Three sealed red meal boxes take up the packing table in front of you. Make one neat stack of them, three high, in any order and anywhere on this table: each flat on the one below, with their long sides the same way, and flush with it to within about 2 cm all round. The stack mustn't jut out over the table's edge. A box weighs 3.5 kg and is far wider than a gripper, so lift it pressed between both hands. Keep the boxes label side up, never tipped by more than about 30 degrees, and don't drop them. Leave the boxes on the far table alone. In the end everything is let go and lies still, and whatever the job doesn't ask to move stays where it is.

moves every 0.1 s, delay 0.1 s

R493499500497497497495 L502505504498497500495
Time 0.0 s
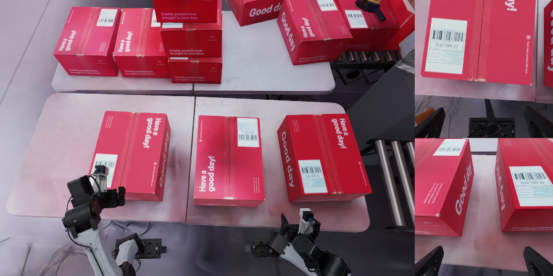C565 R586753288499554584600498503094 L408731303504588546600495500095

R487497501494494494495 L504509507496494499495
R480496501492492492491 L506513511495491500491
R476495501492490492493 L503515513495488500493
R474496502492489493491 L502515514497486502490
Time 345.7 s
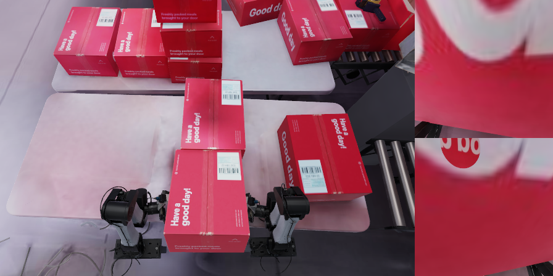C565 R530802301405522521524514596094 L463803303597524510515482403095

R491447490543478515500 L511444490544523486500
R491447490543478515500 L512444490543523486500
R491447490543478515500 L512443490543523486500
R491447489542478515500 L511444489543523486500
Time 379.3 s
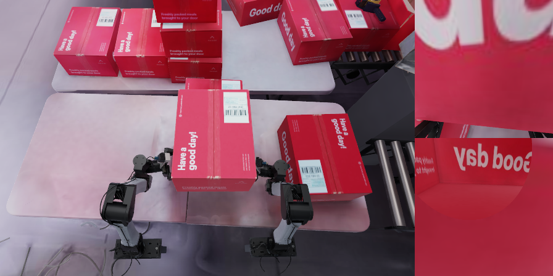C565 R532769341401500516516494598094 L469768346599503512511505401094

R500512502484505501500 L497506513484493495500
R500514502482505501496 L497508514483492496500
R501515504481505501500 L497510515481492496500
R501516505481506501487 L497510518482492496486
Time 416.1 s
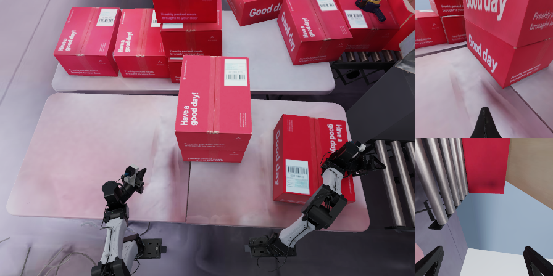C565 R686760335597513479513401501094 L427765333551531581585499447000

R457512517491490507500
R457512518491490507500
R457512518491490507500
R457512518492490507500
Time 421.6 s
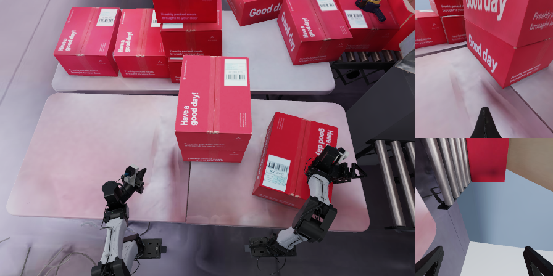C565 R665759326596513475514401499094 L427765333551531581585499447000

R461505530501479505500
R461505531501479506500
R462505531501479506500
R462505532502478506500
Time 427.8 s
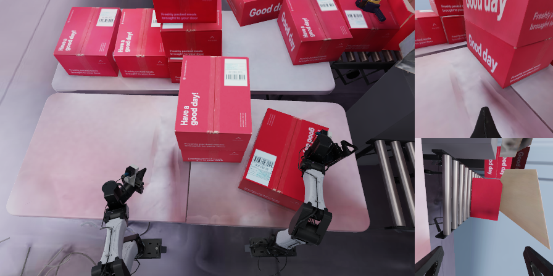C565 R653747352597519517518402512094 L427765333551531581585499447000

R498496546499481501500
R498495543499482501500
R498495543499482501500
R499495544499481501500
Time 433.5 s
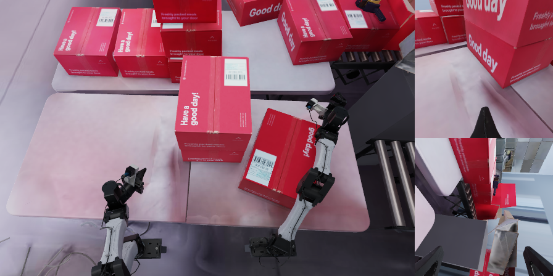C565 R651752421541518589502402519094 L427765333551531581585499447000

R501527503500497500500
R500524502501497500500
R499522502501497499500
R498516498
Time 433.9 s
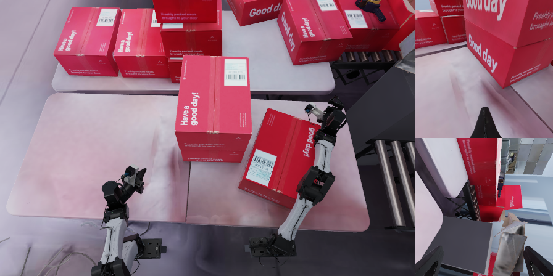C565 R652761421539519590503402520094 L427765333551531581585499447000

R497510494
R497505491
R497496489501500498500
R499486490502500498500
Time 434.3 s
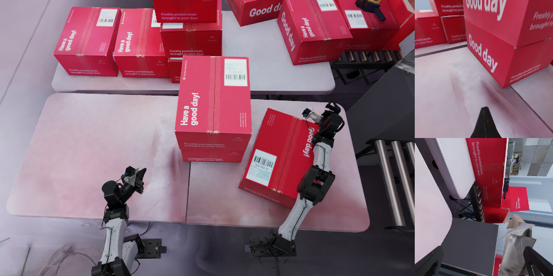C565 R651769420538522590504403522094 L427765333551531581585499447000

R500482490501501498500
R502484489
R503485488499502498500
R505486487498502498500
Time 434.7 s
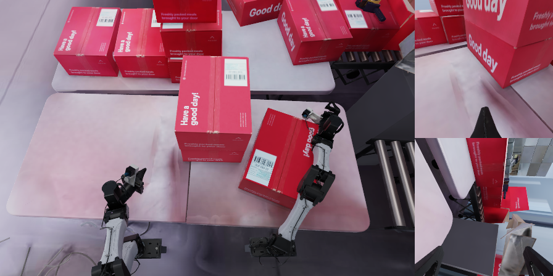C565 R651769419538521590504402522094 L427765333551531581585499447000

R506486487497502499500
R507487485497503499500
R508486483498504499500
R510486482498504499500
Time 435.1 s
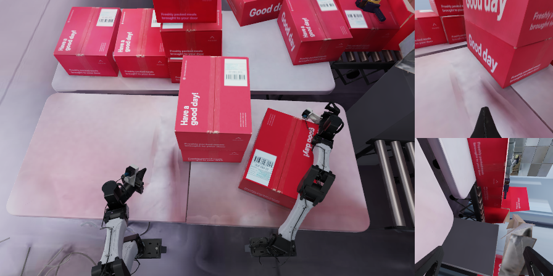C565 R651769419538522590503403522094 L427765333551531581585499447000

R511486480498504499500
R511487479497505499500
R513488477497505499500
R513488476496506499500
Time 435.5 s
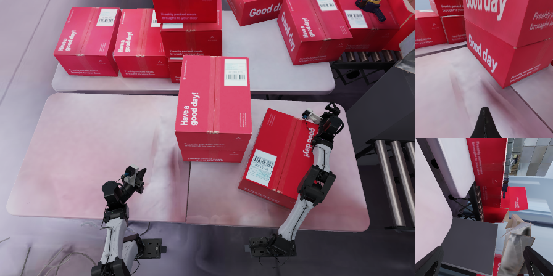C565 R651769418538521590503402521094 L427765333551531581585499447000

R513489476496506500500
R513489476496506500500
R513489475496506500500
R514490475496507500500
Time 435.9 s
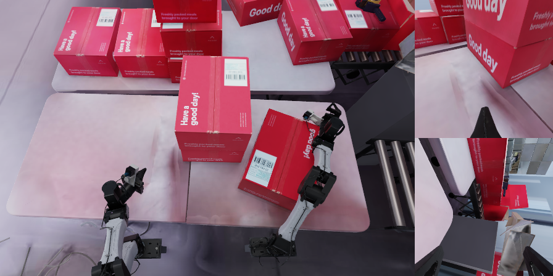C565 R652769416540521589503402522094 L427765333551531581585499447000

R514490475496507500500
R513490475496507500500
R513490475496507500500
R513491474496507500500
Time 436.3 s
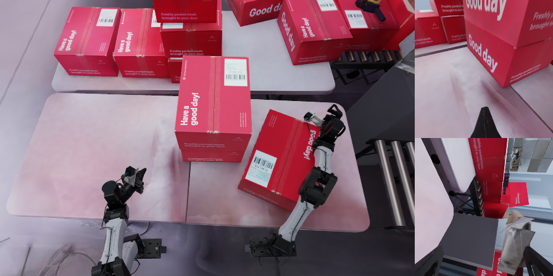C565 R654769414541521588503402522094 L427765333551531581585499447000

R513491475496507500500
R513491475496507500500
R512491475496507500500
R513491474496507500500
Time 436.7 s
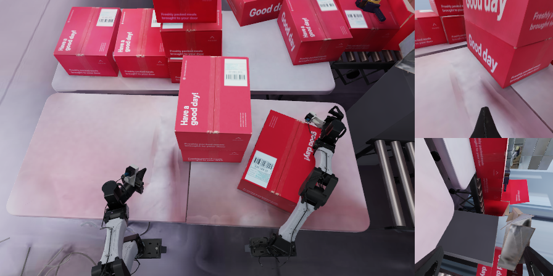C565 R655769412543521588503403522094 L427765333551531581585499447000

R513491474496507501500
R512491474496507501500
R512492474496507501500
R512492473496507501500
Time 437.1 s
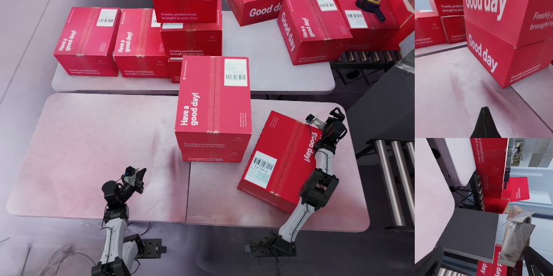C565 R656769410545521587504403522094 L427765333551531581585499447000

R511492474496507501500
R511493474496507501500
R510492474496507500500
R510493474496507501500
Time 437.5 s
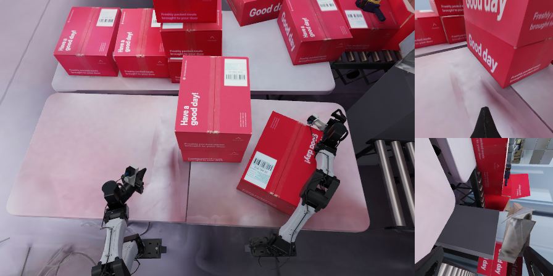C565 R657768407547522586504403522094 L427765333551531581585499447000

R510493474496507501500
R510493474496507501500
R510494474496507501500
R510494474496507501500
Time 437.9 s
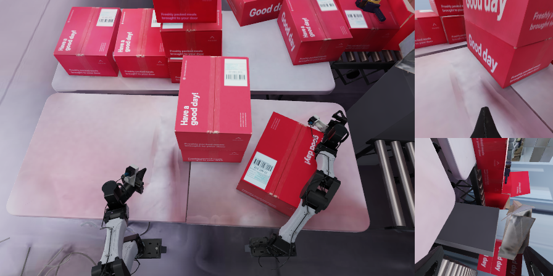C565 R658768405549521585504403522094 L427765333551531581585499447000

R510494473496507501500
R510495473496507501500
R510496473496508501500
R510496473496507501500
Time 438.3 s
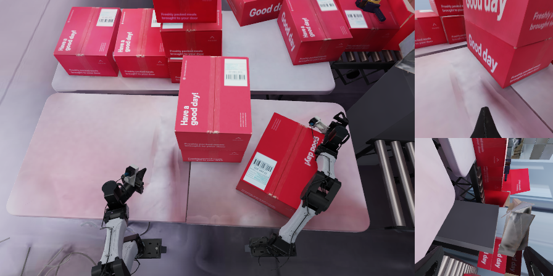C565 R659768403550521584504402522094 L427765333551531581585499447000

R510496473496508501500
R510497472495508502500
R510497473495508502500
R510498472495508502500
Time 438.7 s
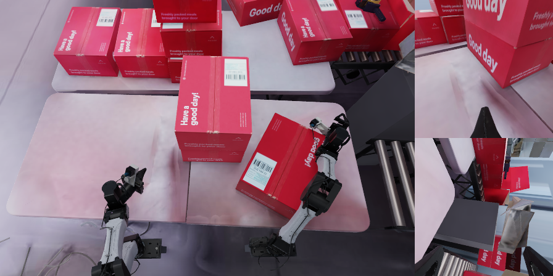C565 R660767401551520583504402521094 L427765333551531581585499447000

R510498472495508502500
R510498471495509502500
R510499471495509502500
R509499472495509502500
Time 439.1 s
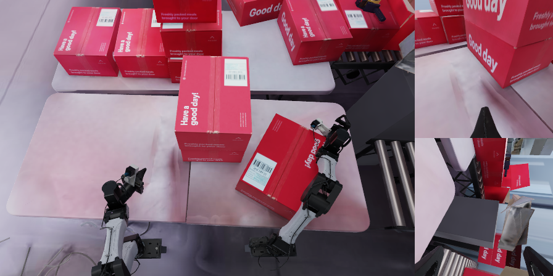C565 R661767399553520582505402521094 L427765333551531581585499447000

R510499471495509502500
R509500471495509502500
R509500471495509502500
R509501471495509502500
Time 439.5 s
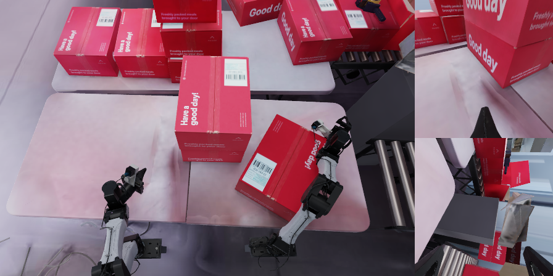C565 R662767396555520581505402521094 L427765333551531581585499447000

R509501471495509502500
R508501473495508502500
R507502476495508502500
R507502477495507502500
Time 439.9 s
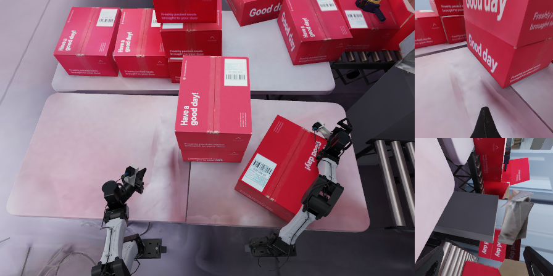C565 R662766395556520581505402521094 L427765333551531581585499447000

R507502478494507502500
R507502478494507503500
R507502478494507503500
R507502478494507503500
R507502478494507503500
R507502476494508503500
R508502473494508503500
R509503471494509503500
R509503469494509503500
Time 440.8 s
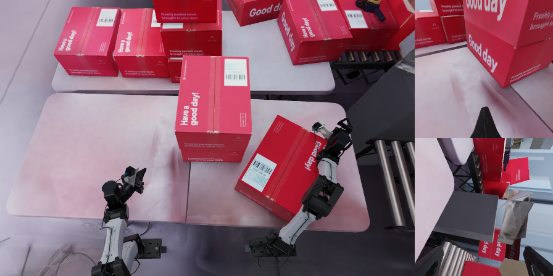C565 R662766394556519580505402520094 L427765333551531581585499447000

R509503470494509502500
R508503470494509502500
R508503470494509502500
R508503470494510502500
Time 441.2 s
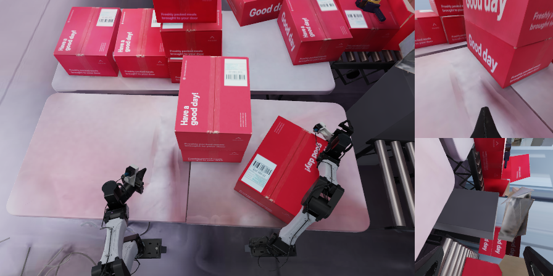C565 R663766391558520579505402520094 L427765333551531581585499447000

R508504470494510503500
R507504470494509503500
R507504470494509503500
R507504470494509503500
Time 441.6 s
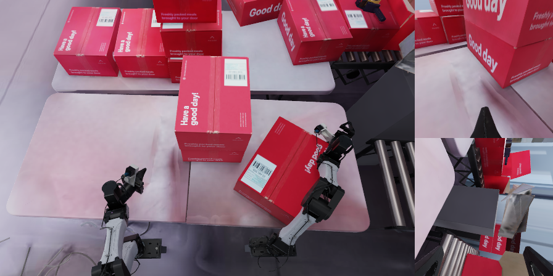C565 R664766389560520578506402520094 L427765333551531581585499447000

R506504470494509503500
R506505470494509503500
R506505470494510503500
R506505470494510503500
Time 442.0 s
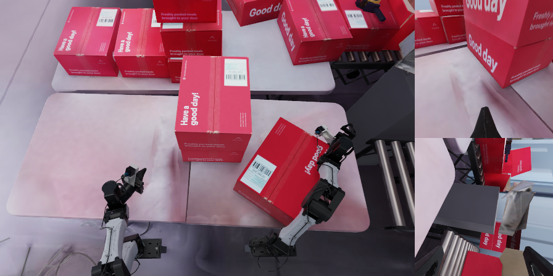C565 R665766387561520577506402520094 L427765333551531581585499447000

R506505470494510503500
R506506469494510503500
R505506469494509503500
R505507469494509503500
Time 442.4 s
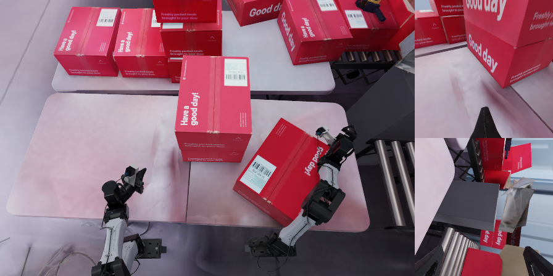C565 R666765384563519575506402520094 L427765333551531581585499447000

R504507470494509503500
R504507470494509503500
R504508470494509503500
R504509469494510503500
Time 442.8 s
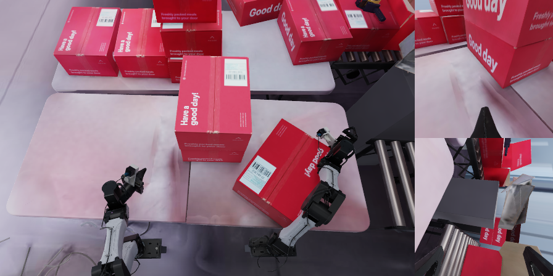C565 R666765382564519574506402519094 L427765333551531581585499447000

R504509472493509503500
R502510475493508504500
R502510477493508504500
R502510477493508504500
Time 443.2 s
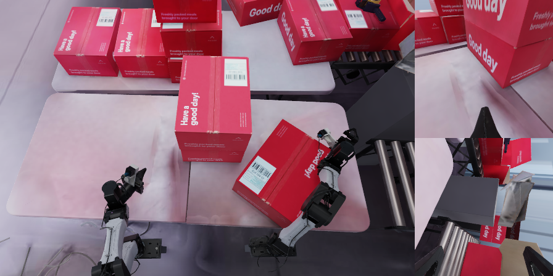C565 R667764380566518573506402519094 L427765333551531581585499447000

R502510477493507504500
R502510477493507504500
R502510477493507504500
R502510477493507504500
R502510477493507504500 L514503503501500501500
R502510477493507504500 L528507506502499502500
R502510477493507504500 L527508506503499502500
R502510477493507504500 L525508508503496502500
R502510477493507504500 L522506511505492502500
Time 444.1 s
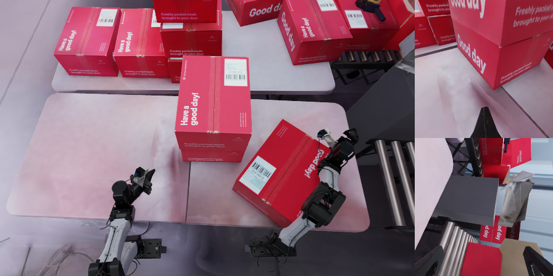C565 R667764380566518573506402519094 L437768333554532578582500443000

R502510477493507504500 L519502510505493501500
R502510477493507504500 L522502508506493500500
R502510477493507504500 L521500510506491499500
R502510477493507504500 L520499508506492499500
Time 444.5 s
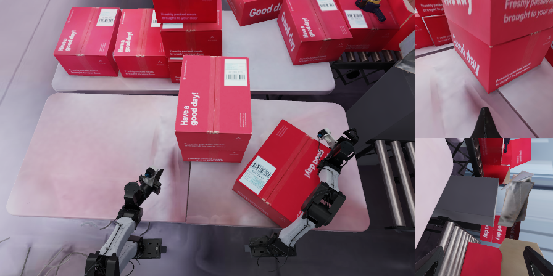C565 R667764380566518573506402519094 L447771334553531579582503443000

R502510477493507504500 L523499506506492498500
R502510477493507504500 L523498506506491497500
R502510477493507504500 L522497505506492497500
R502510477493507504500 L525498503506492496500
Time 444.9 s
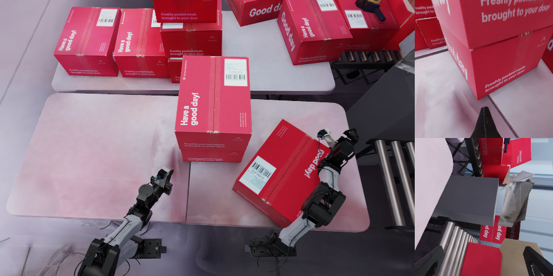C565 R667764380566518573506402519094 L459773333553529579582505443000

R502510477493507504500 L525495503506491495500
R502510477493507504500 L524496503506492495500
R502510477493507504500 L527494502506492495500
R502510477493507504500 L529489504507490493500
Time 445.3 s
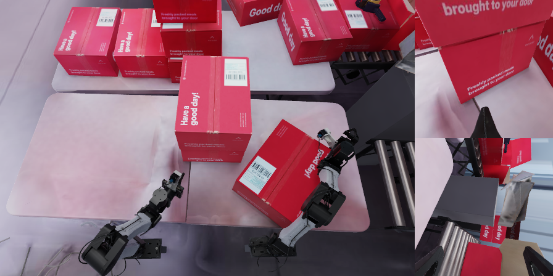C565 R667764380566518573506402519094 L470777331553529580582505444000

R502510477493507504500 L531486505508490493500
R502510477493507504500 L534485504509490492500
R502510477493507504500 L532486505509489491500
R502510477493507504500 L533488503508489491500
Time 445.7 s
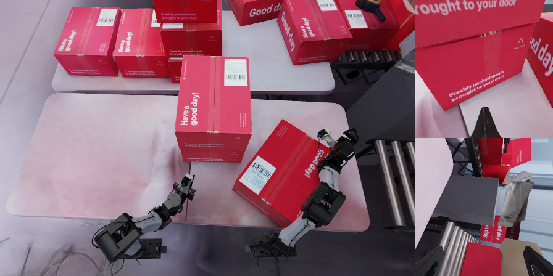C565 R667764380566518573506402519094 L483779329551525582584506446000

R502510477493507504500 L533489501508489491500
R502510477493507504500 L533489499508488491500
R502510477493507504500 L533492498508488491500
R502510477493507504500 L532494495508488492500
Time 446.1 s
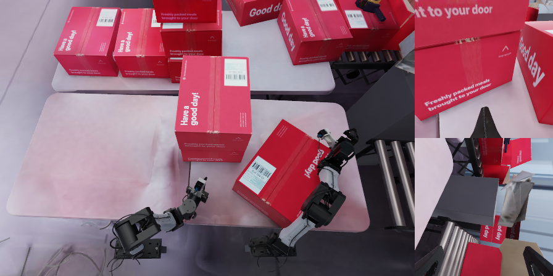C565 R667764380566518573506402519094 L498779326549518585586505450000

R502510477493507504500 L530496493507487493500
R502510477493507504500 L529497490507487494500
R502510477493507504500 L528499487507486495500
R502510477493507504500 L527502484507485497500
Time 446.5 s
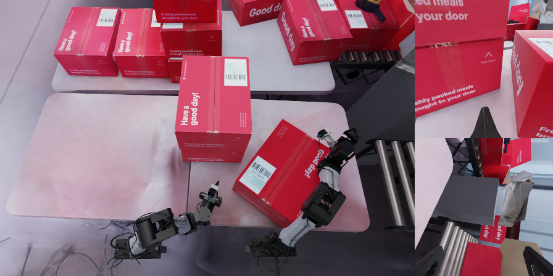C565 R667764380566518573506402519094 L512780321544509589589503455000

R502510477493507504500 L524505483506485498500
R502510477493507504500 L524506483505484499500
R502510477493507504500 L523508483505483500500
R502510477493507504500 L517509486504484501500
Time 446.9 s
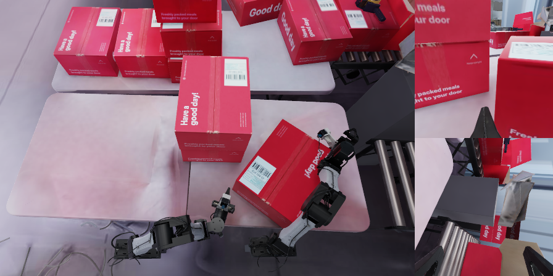C565 R667764380566518573506402519094 L524781314536502593593502464000

R502510477493507504500 L516513492502485502500
R502510477493507504500 L514513498501486502500
R502510477493507504500 L513512501501488502500
R502510477493507504500 L509511506500490503500
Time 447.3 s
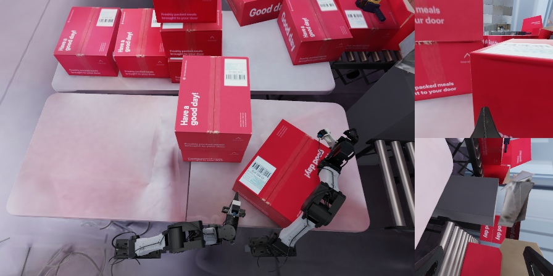C565 R667764380566518573506402519094 L533783310525498597597501475000

R502510477493507504500 L505510509499492504500
R502510477493507504500 L503508508499494503500
R502510477493507504500 L502509508499496504500
R501510477493507504500 L501513508499496506500
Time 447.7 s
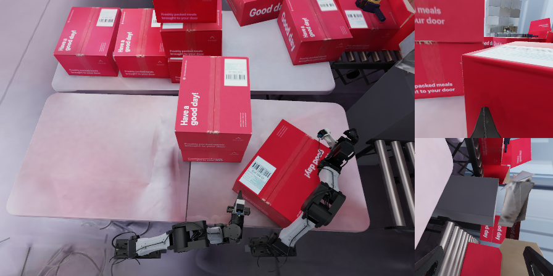C565 R667764380566518573506402519094 L536783311520497598598498480000

R501510477493507504500 L501515510499496507500
R502510477493507504500 L501514512499496507500
R502510477493507504500 L499512512499497506500
R502510477493507504500 L498511511499497506500
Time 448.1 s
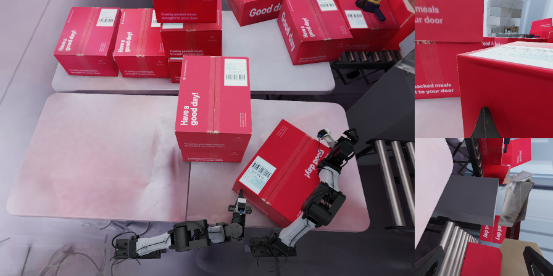C565 R667764380566518573506402519094 L537783313518497598598499482000

R502510477493507504500 L497511512499498506500
R502510477493507504500 L497510514499498506500
R502510477493507504500 L497510513499498506500
R502510478493507504500 L497510513499498506500
R501510478493507504500 L497510512499498506500
R502510477493507504500 L497510512499497506500
R501510478493507504500 L497510512499497506500
R502510477493507504500 L497510512499497506500
